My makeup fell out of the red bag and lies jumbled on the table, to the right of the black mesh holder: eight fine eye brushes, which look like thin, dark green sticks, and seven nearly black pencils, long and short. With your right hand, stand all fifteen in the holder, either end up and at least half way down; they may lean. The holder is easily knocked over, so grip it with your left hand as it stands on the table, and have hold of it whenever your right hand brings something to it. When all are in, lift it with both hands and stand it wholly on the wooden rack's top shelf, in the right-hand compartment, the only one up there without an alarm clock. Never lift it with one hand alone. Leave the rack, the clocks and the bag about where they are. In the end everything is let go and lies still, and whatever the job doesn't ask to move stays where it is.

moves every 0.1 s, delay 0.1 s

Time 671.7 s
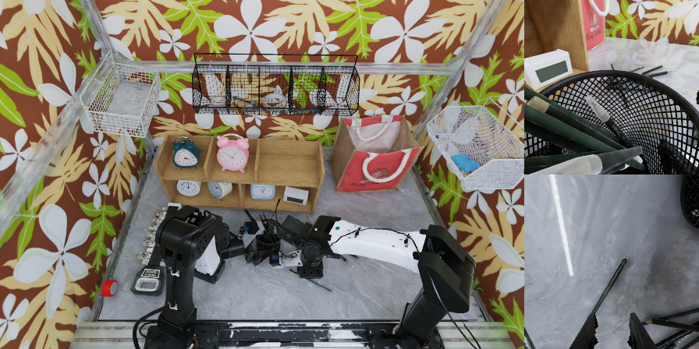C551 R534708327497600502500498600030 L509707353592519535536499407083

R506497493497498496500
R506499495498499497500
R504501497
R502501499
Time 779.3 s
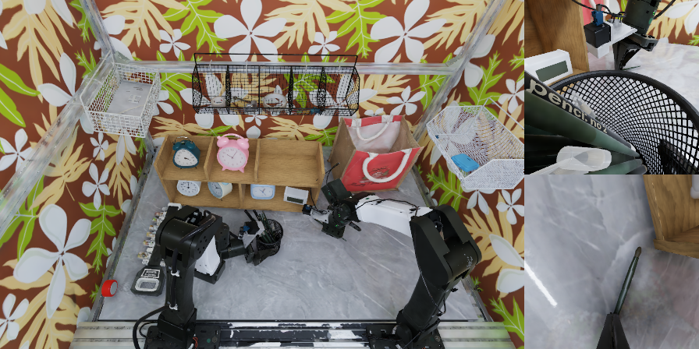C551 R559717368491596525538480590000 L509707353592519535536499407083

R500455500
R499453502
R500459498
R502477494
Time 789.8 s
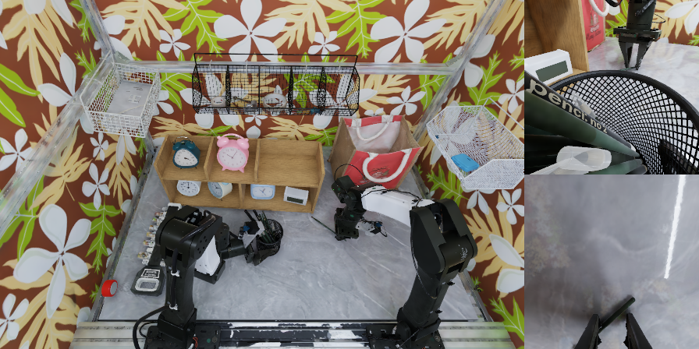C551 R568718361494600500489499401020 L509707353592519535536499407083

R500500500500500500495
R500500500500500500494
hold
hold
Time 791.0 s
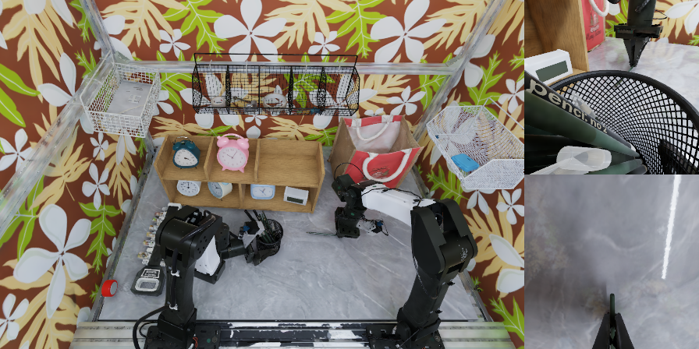C551 R568715360495600497489497401004 L509707353592519535536499407083

R500454500
R501469497
R501480496
R500486497
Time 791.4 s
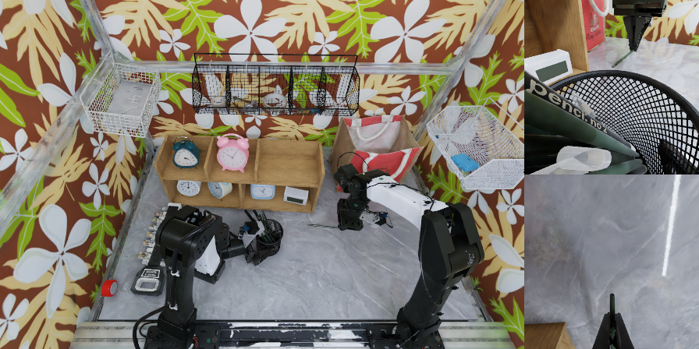C551 R568706361494600498489498401004 L509707353592519535536499407083

R499486501
R499486502503500501497
R498487503503500501497
R499490503
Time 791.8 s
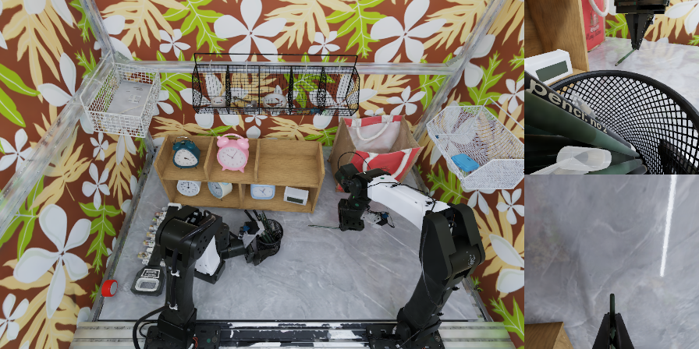C551 R568704360495600498489497401004 L509707353592519535536499407083

R499496502
hold
hold
hold
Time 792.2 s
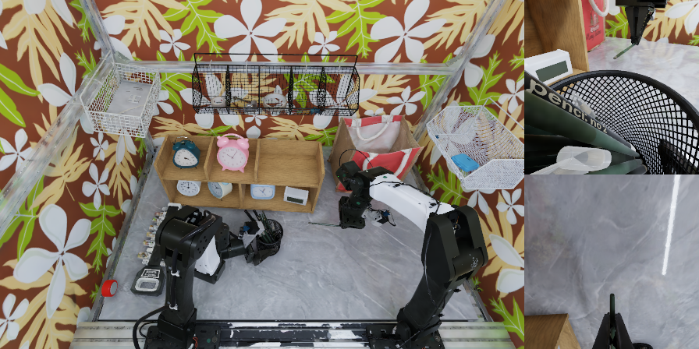C551 R568702361494600499489499401004 L509707353592519535536499407083

R500487500503496499497
R500472500505492497497
R499455501510487495497
R497445500513482493497
R493454496513478491497
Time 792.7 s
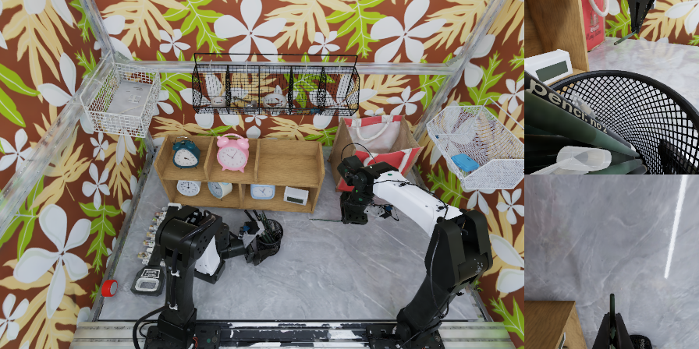C551 R568693362496600506495506400004 L509707353592519535536499407083

R491467494512477490497
R489480494512477489497
R487486497513477489497
R486486499515477489497
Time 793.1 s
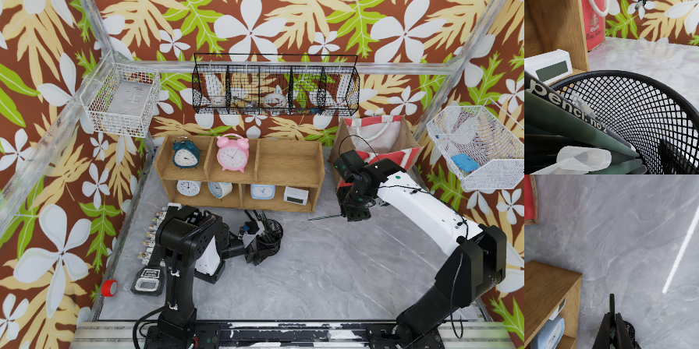C551 R564681360501598520517519403004 L509707353592519535536499407083

R486488500516478489497
R485489502516478489497
R484488504517478489497
R483488505517478489497
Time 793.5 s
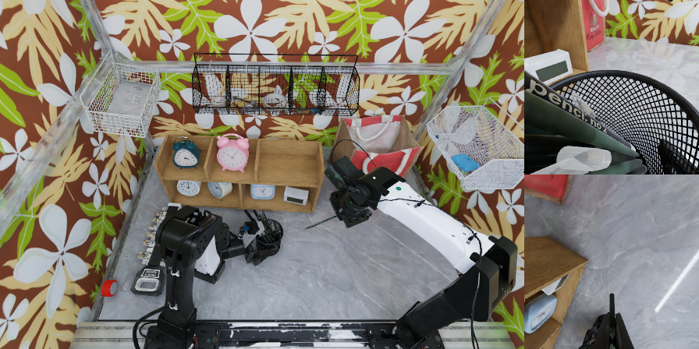C551 R559676357504594533540529413004 L509707353592519535536499407083

R482487505518478490497
R482486506518478490497
R481485506519477490497
R480484506519477490497
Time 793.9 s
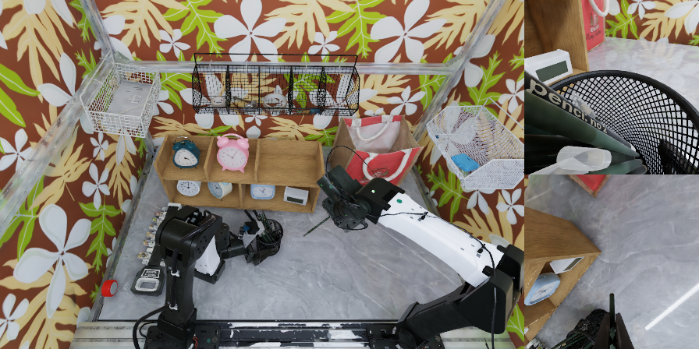C551 R554672356503588548561536429004 L509707353592519535536499407083

R480484506519477490497
R479483506519478491497
R478483506519478491497
R477482506519478491497
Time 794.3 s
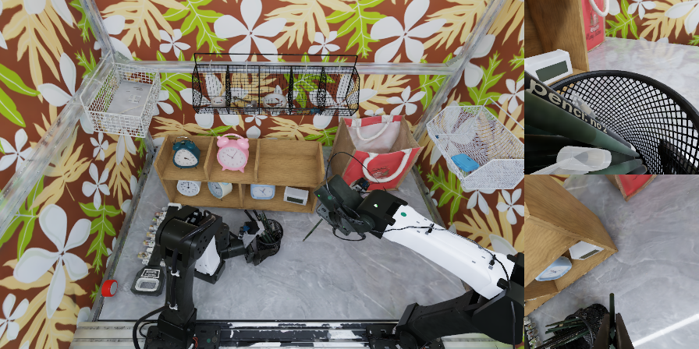C551 R548668355498579561578539451004 L509707353592519535536499407083

R476481506520478491497
R476481505520477491497
R475480505520477492497
R474479505520477492497
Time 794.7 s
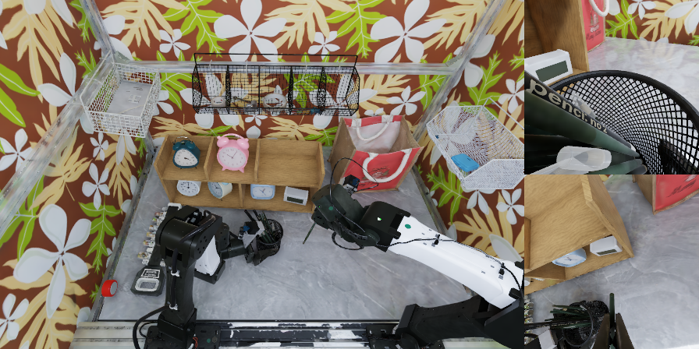C551 R543664354490570571590537476004 L509707353592519535536499407083

R473478505520477492497
R472478503520477492497
R472478503520477493497
R472477502521477493497
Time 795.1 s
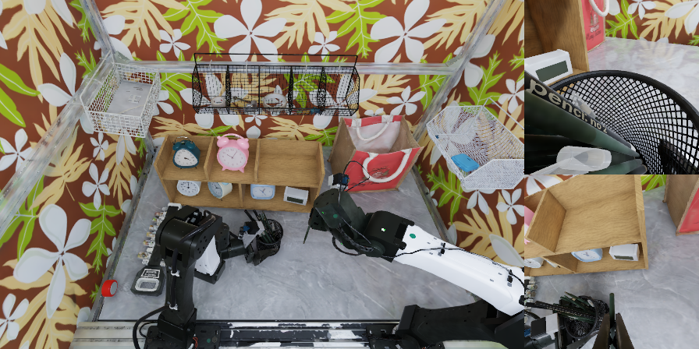C551 R537659354479561577595530502004 L509707353592519535536499407083

R472476501521477494497
R470475500520476494497
R468475499520475495497
R463479499519475495497
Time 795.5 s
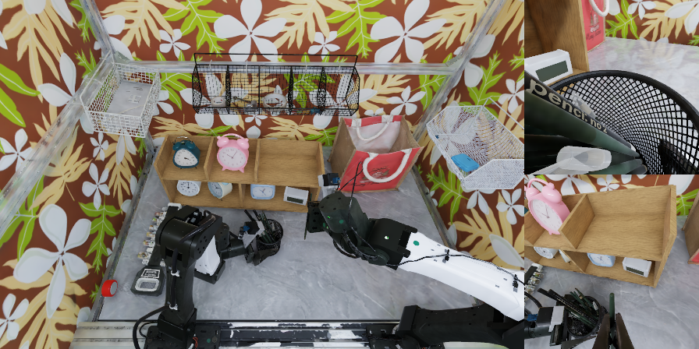C551 R532655354468550580595519526004 L509707353592519535536499407083

R458483499518475495497
R451491502516477497497
R444500506514480498497
R449506506510484499497
